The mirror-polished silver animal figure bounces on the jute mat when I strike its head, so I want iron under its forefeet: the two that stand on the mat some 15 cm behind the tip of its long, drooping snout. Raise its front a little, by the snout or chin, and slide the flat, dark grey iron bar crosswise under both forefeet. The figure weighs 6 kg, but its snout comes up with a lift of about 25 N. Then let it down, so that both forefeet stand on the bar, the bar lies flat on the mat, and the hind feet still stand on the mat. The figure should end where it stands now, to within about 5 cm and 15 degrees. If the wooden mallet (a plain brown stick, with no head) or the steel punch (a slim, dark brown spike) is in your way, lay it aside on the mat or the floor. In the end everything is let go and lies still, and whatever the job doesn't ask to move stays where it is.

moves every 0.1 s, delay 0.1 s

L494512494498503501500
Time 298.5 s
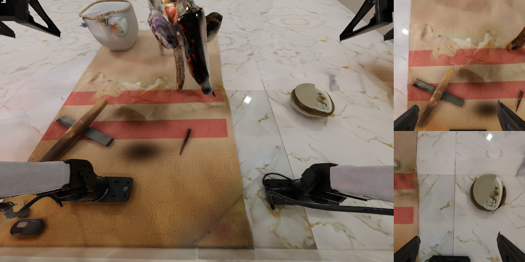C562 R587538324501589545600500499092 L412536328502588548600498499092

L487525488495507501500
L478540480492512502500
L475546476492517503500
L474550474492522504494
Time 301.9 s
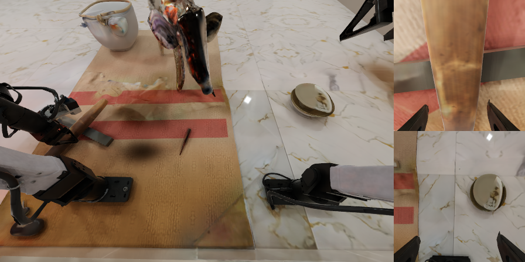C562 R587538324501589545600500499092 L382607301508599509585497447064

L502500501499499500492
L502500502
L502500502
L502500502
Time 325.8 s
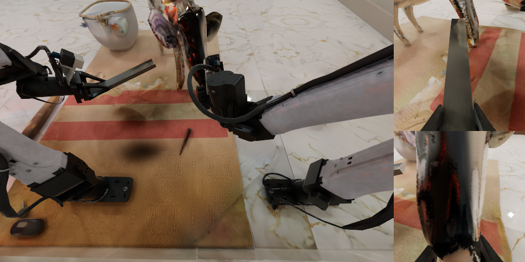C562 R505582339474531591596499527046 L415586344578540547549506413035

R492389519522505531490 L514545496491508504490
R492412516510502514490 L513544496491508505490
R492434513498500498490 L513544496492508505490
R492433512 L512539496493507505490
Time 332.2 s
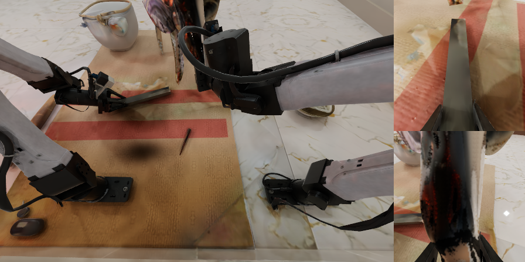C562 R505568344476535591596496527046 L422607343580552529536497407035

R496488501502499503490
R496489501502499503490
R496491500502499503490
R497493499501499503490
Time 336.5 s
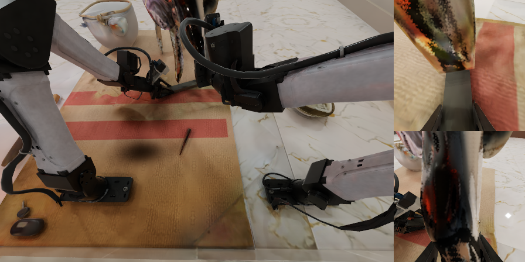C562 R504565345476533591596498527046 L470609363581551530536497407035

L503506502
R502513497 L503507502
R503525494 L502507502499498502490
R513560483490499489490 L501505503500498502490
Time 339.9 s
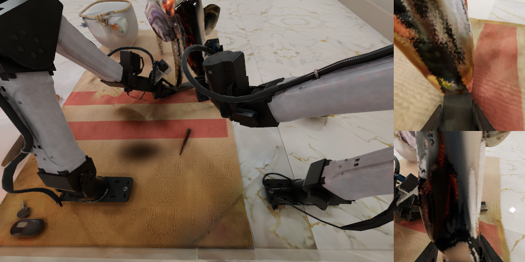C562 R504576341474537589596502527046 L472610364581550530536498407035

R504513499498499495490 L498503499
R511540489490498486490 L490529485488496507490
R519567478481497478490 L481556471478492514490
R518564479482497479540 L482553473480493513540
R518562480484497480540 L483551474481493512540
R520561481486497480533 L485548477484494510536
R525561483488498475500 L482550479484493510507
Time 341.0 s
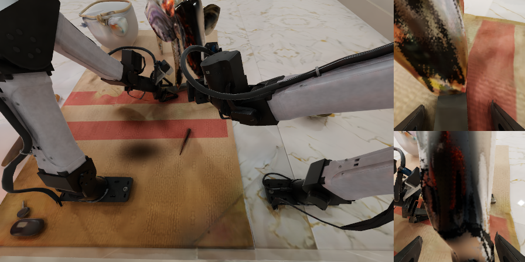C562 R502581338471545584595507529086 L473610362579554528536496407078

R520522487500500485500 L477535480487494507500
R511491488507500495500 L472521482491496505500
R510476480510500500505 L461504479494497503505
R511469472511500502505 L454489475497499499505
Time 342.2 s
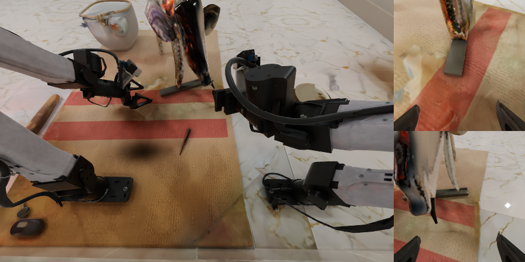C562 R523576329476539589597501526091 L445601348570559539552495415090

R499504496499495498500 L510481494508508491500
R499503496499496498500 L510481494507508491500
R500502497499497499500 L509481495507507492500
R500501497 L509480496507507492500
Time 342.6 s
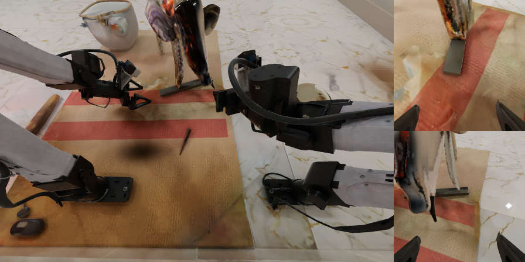C562 R524577329474540588596501528091 L445601347571558539551496414090

R500502498 L509482496506507492500
R500502498 L508486496504506493500
R501502499 L507491496503504494500
L505493497502503496500
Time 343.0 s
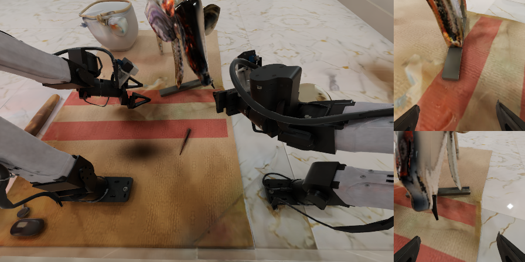C562 R523577328473541587595501530091 L446597347575554539547498412090

L503496498500502497500
L502498500
hold
L499500502
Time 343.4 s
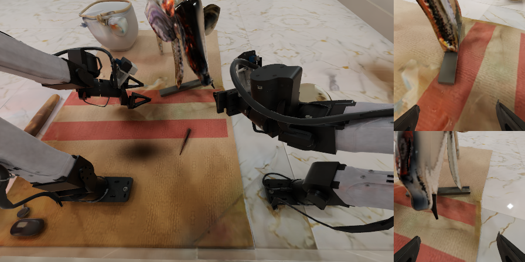C562 R523577328473541587595500530091 L448596346578551538545497411090

L499500502
L499500502
L499500503
L499500503
L499500503
L499500503
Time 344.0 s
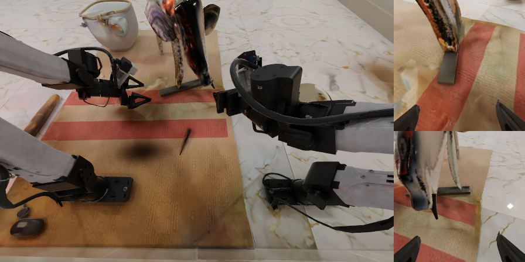C562 R524577328473541587595500530091 L448596346578551537545497411090

L499500502
hold
hold
hold
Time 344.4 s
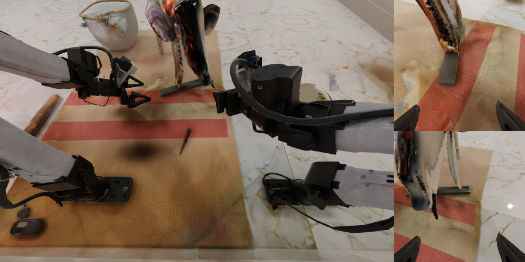C562 R524577328473541587595500530091 L448595346578550538545497411090

hold
hold
hold
hold
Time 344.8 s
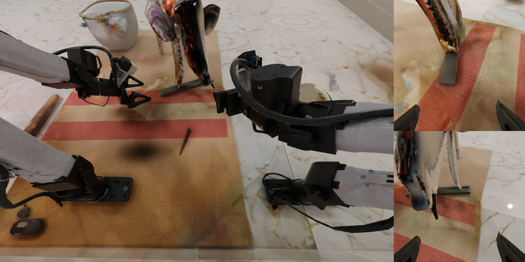C562 R524577328473541587595500530091 L448595346578550538545497411090

hold
hold
hold
hold
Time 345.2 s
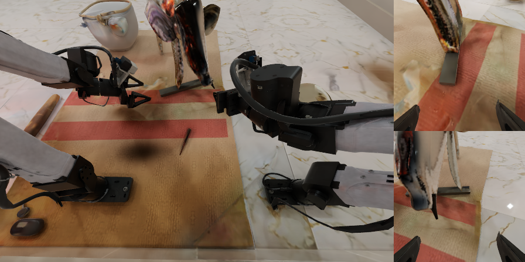C562 R524577328473541587595500530091 L447596346578551538545497411090

hold
hold
hold
hold
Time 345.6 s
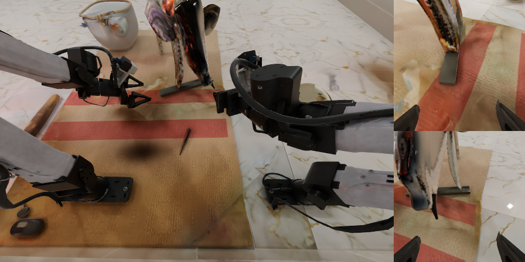C562 R524577328473541587595500530091 L447596346577551538545497411090

done
